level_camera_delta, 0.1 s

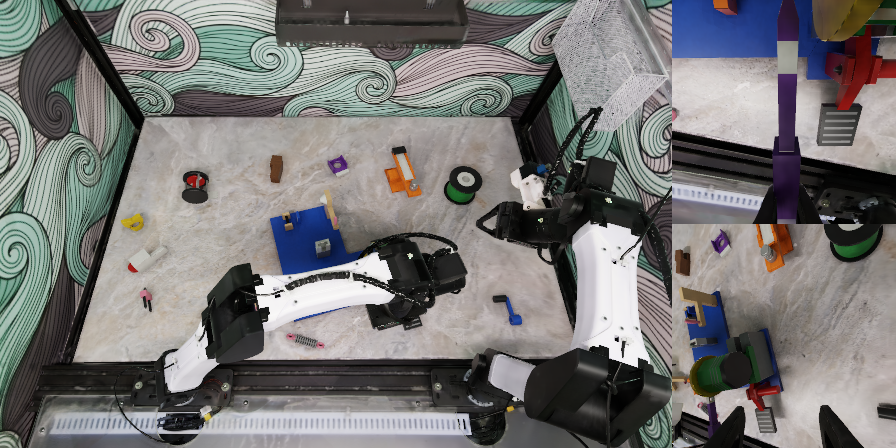R 307 669 360, -41 81 42, 89 45 0, 50. L 113 768 211, 3 100 0, 96 -3 27, 14. Camera 890, 1 88 48, 100 -1 0

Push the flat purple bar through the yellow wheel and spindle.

R500500500500500500499 L499500499498500500486
